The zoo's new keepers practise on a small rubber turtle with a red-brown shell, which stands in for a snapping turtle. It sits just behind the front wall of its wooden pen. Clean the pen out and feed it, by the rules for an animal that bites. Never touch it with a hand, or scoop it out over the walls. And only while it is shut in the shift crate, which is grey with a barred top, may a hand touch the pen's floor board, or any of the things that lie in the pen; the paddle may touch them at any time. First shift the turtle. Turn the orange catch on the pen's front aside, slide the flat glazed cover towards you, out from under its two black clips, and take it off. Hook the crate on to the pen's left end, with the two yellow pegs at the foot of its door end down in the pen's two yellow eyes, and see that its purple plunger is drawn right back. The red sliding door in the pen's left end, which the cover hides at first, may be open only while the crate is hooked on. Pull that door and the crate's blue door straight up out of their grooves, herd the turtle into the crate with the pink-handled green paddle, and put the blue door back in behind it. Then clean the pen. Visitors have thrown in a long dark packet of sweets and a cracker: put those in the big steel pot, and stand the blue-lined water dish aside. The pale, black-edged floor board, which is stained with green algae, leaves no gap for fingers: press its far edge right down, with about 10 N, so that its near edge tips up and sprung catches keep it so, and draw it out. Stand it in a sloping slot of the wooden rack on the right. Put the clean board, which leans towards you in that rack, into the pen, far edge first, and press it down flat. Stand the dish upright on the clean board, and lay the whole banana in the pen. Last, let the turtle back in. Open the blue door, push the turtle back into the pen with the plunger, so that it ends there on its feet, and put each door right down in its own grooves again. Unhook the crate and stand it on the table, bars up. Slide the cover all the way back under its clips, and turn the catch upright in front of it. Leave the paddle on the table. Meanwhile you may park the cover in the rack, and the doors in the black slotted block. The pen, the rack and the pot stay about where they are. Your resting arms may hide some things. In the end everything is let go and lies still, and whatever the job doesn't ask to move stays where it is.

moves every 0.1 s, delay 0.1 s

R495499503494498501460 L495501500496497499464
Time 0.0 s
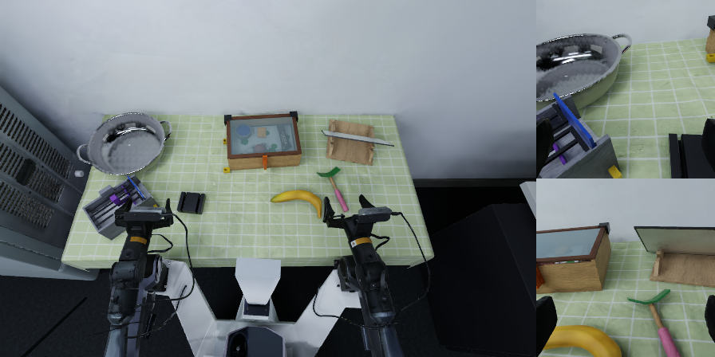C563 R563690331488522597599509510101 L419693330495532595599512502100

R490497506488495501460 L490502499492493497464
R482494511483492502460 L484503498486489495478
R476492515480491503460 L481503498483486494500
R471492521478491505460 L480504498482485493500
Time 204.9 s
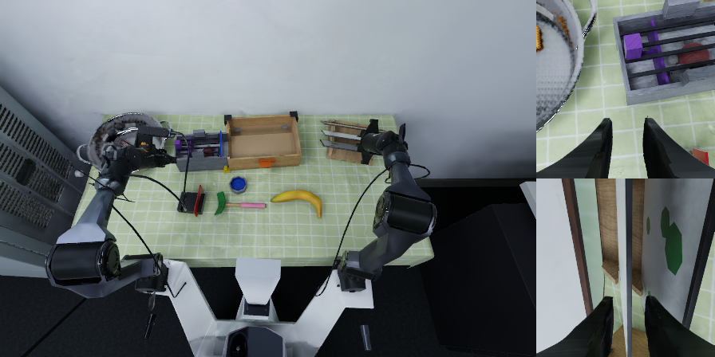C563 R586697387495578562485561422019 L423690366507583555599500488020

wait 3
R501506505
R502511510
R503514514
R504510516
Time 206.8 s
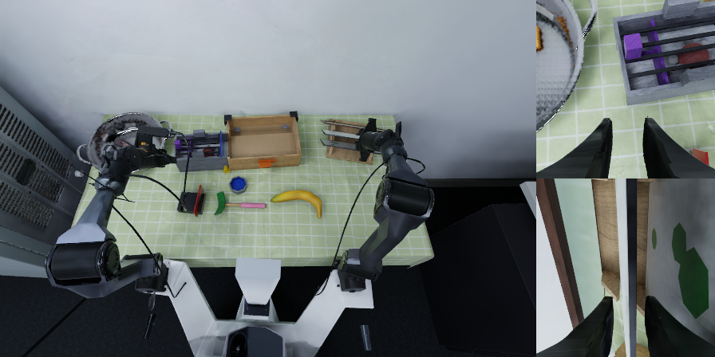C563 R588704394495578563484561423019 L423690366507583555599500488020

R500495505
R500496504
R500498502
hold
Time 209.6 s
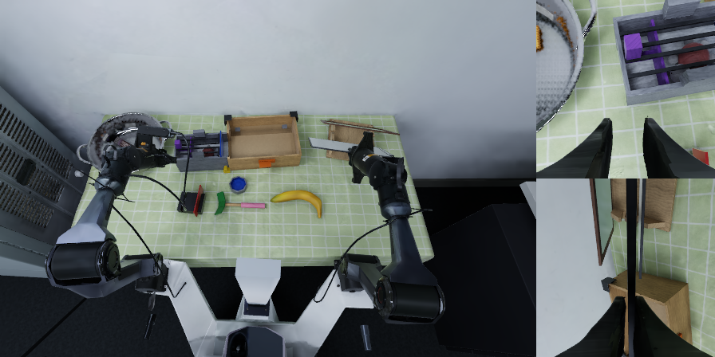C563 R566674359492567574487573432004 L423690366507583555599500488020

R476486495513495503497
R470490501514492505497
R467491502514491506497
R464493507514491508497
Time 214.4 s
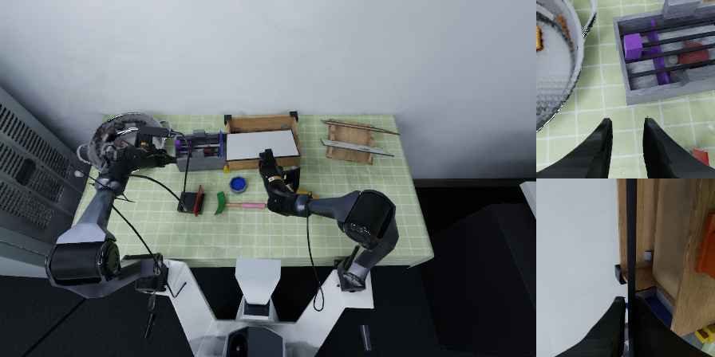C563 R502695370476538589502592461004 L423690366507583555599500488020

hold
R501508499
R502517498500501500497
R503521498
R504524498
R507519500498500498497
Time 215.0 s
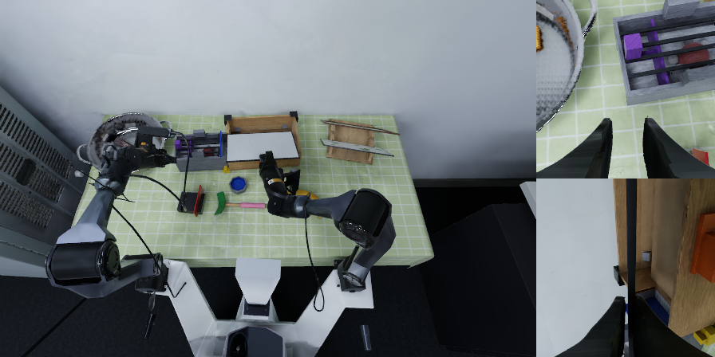C563 R503698370476537590500592462004 L423690366507583555599500488020

R510515501498500498497
R509511503497500498497
R509511506497501498497
R506511509496501498497
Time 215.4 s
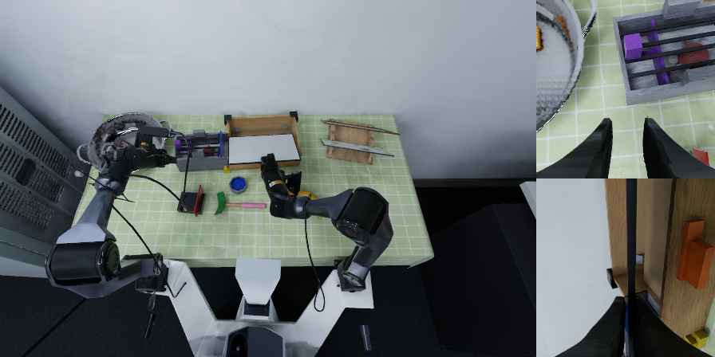C563 R505700370476538590501592461004 L423690366507583555599500488020

R503511511496500498497
R500510511496499498497
R499508507497499498497
R499508507497499498497
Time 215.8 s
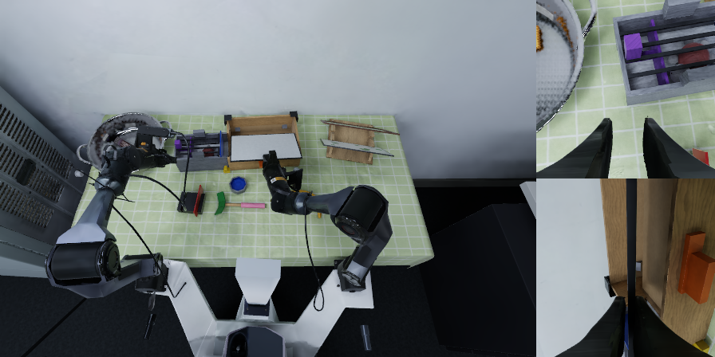C563 R505701373477540589501591459004 L423690366507583555599500488020

R500508508497499498497
R500509509497499498497
R500509509497499498497
R499508506497499498497
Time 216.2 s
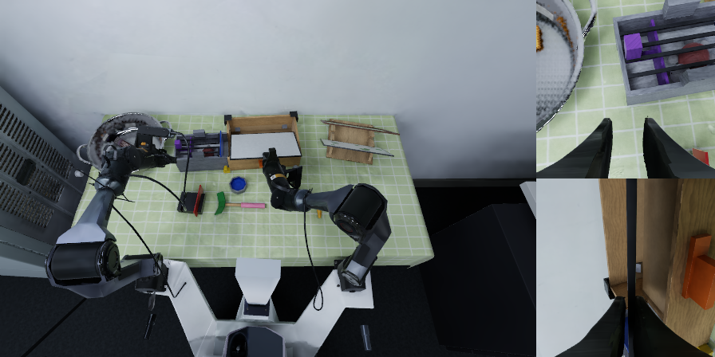C563 R505702375477541588501591458004 L423690366507583555599500488020

R500507504498500498497
R500507502
R501507501
R501506501
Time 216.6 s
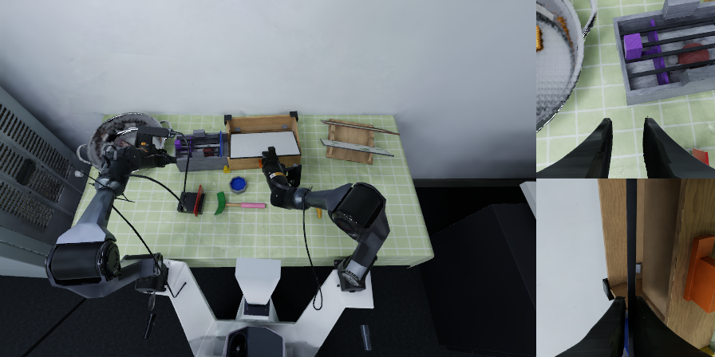C563 R505702376477541588501591458004 L423690366507583555599500488020

R501506501
R501505501
R501504501
R501503500
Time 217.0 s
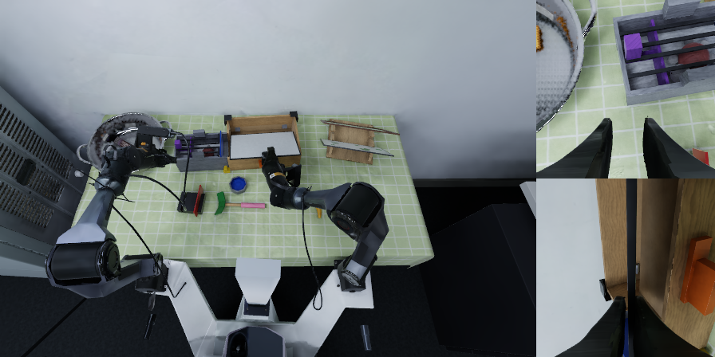C563 R505703376477542588503590457004 L423690366507583555599500488020

hold
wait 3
R500503507498500500497
R499507514497500500497
R498509520496500500497
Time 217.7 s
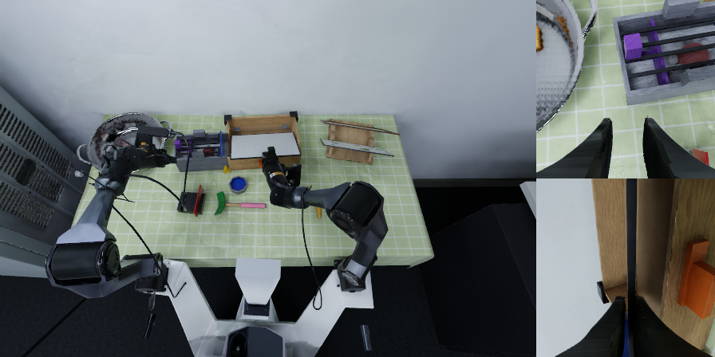C563 R505704378478544587502589455004 L423690366507583555599500488020

R497509521496499499497
R498507520495499498497
R498505518495499498497
R499503512496499499497
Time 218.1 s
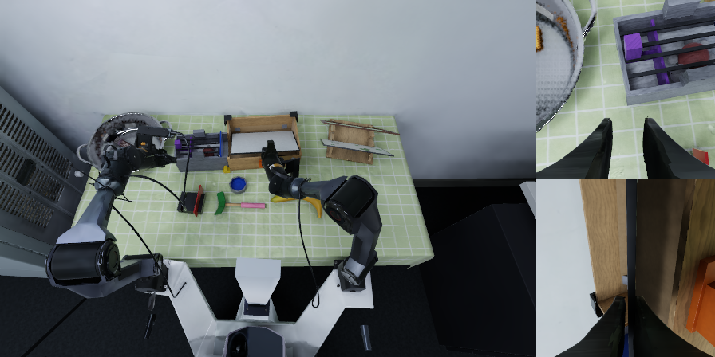C563 R504707385478549584503587450004 L423690366507583555599500488020

R499503509496499500497
R499503508497500500497
R498503509497500500497
R499502506
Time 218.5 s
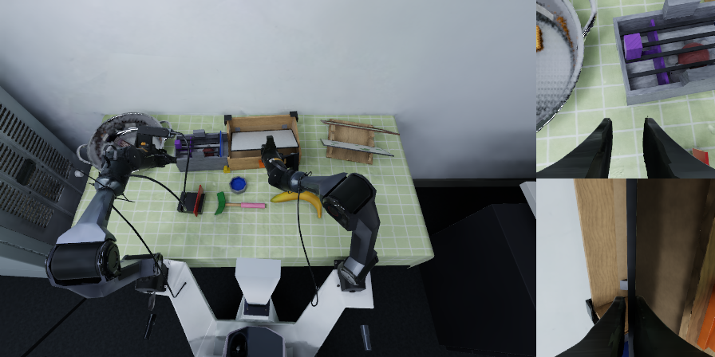C563 R504708388478552583503585447004 L423690366507583555599500488020

R499503506
R499504506
R499504507498500500497
R500504505
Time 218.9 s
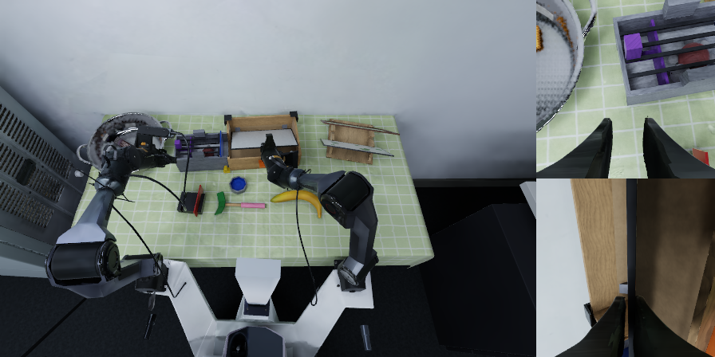C563 R504709390478553582503584446004 L423690366507583555599500488020

R500502503
hold
hold
hold
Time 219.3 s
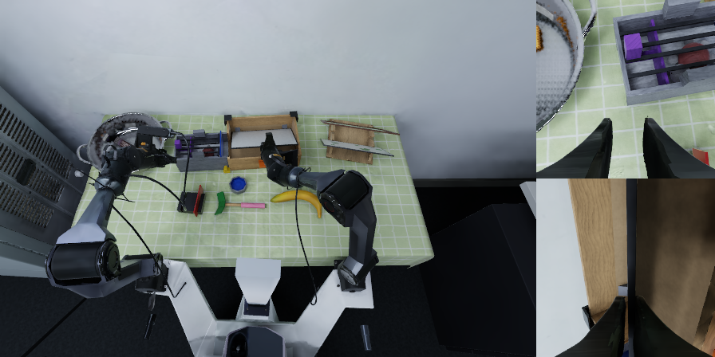C563 R504710391478554582504584446004 L423690366507583555599500488020

hold
R500501500500500500515
R500501499500500500515
R500501499500500500511
R500501498
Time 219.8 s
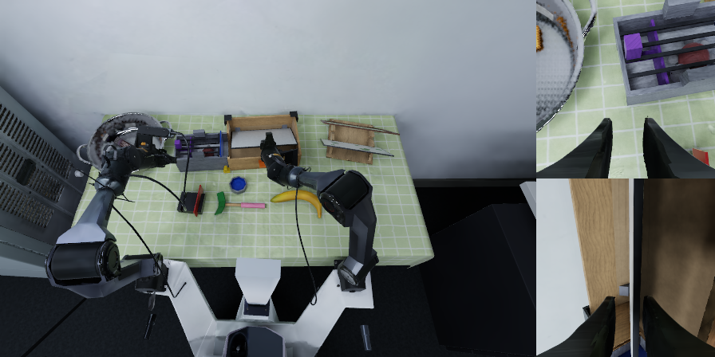C563 R504709391478554582504584446017 L423690366507583555599500488020

R501496487
R502491477
R502491477
R500494481
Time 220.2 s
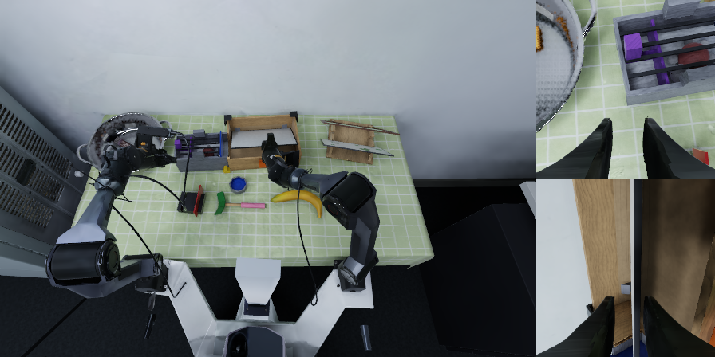C563 R505707387478553582502584446018 L423690366507583555599500488020

R500496487499497499500
R501497490499496499500
R499495494498489498500
R496494497497483496500
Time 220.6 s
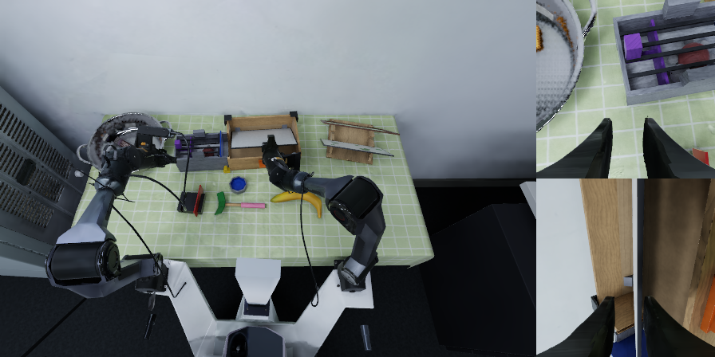C563 R505704385476553581503584446018 L423690366507583555599500488020

R495492500496478494500
R495490502496476492500
R494487503497474490500
R494486502498474488500
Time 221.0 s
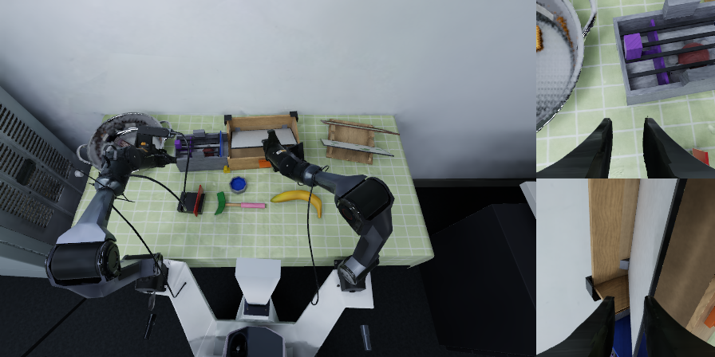C563 R504701387462558572520581445018 L423690366507583555599500488020

R494488501498475486500
R495490501498476485500
R497493501498477483500
R498498501498479482500
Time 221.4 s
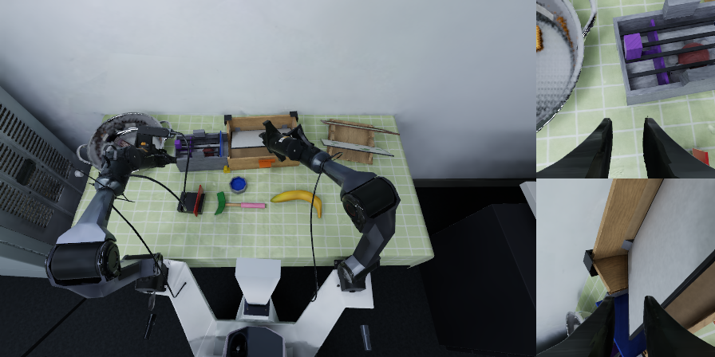C563 R503694389452564561544577454018 L423690366507583555599500488020

R499503501498480481500
R499506501498480479500
R500508501498480479500
R501509502499481479500
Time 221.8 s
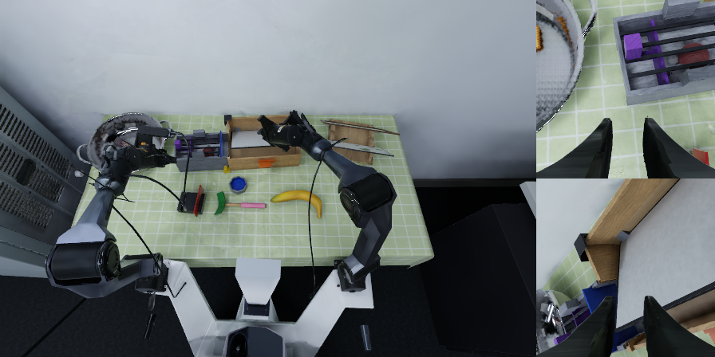C563 R502693391454573550566566465018 L423690366507583555599500488020

R501511502499482479500
R501512502499482478500
R501514502499482478482
R500516501499482478482
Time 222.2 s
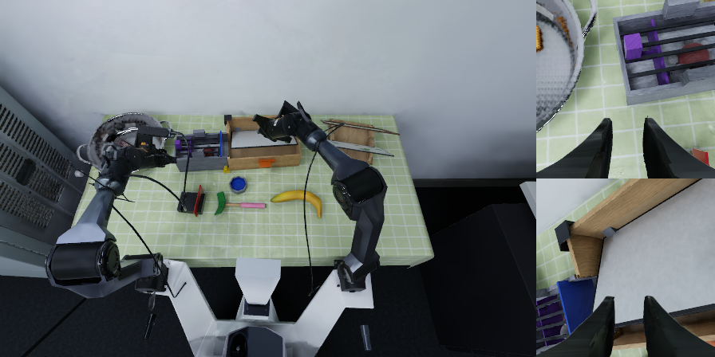C563 R503695394462582543584550479006 L423690366507583555599500488020

R500517500499482478495
R499517499498482478500
R499516500498482478500
R499516500498482478500
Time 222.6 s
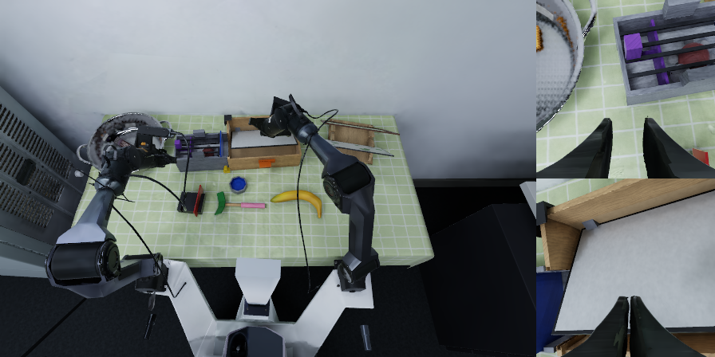C563 R503699396473589537595531496000 L423690366507583555599500488020

R500516501498483477500
R500516501498483477500
R501515500498486480500
R501513498499489484500
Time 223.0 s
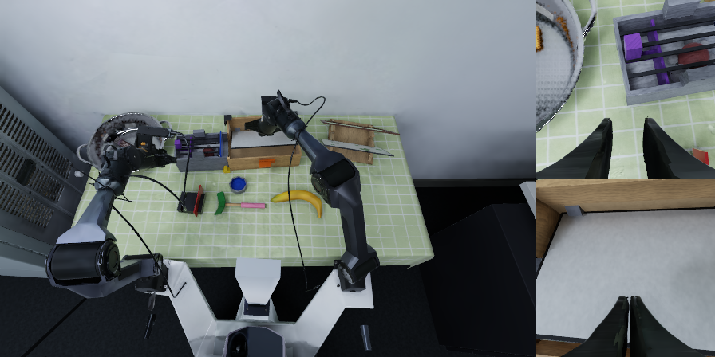C563 R502703398487594533599509513000 L423690366507583555599500488020

R501513496499493489500
R501512496499495492500
R500512495498497495500
R500513495498498496500
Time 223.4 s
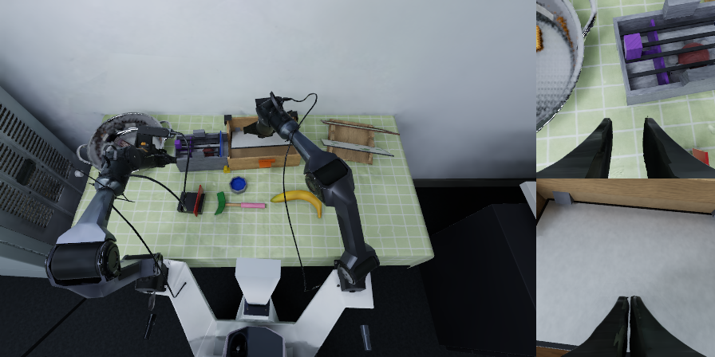C563 R503705398493594532598501519000 L423690366507583555599500488020

R500518493498498497500
R500523492498498498500
R499525490
R498522489
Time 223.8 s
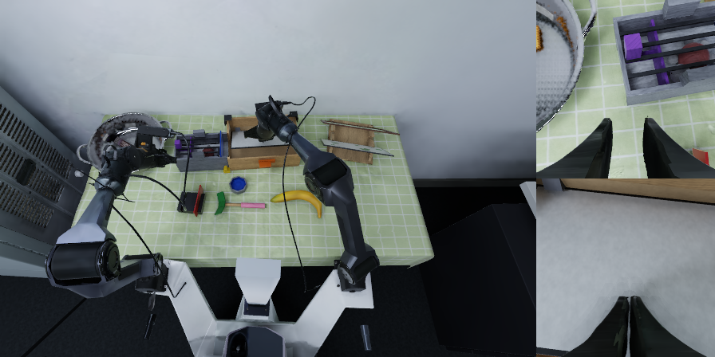C563 R503712397494595530598500520000 L423690366507583555599500488020

R498512492
R498506494
R498505494
R498504494
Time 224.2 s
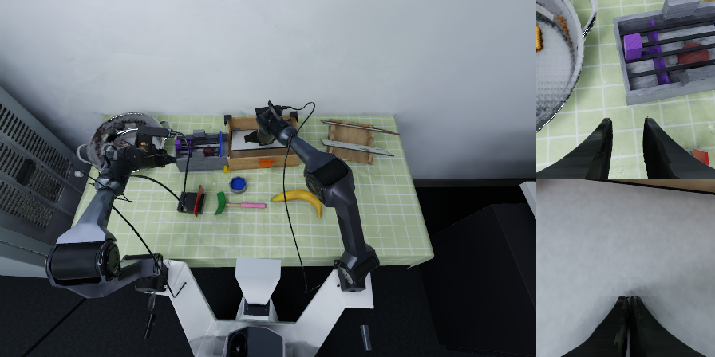C563 R503713396493595532598500520000 L423690366507583555599500488020

R499504494
R499504494
R499503496
R500501498
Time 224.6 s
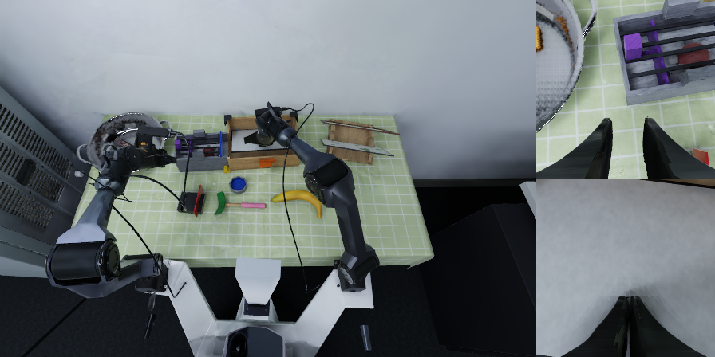C563 R503714395494595531598500521000 L423690366507583555599500488020

R500509498
R500515498
R500518499
R500519499
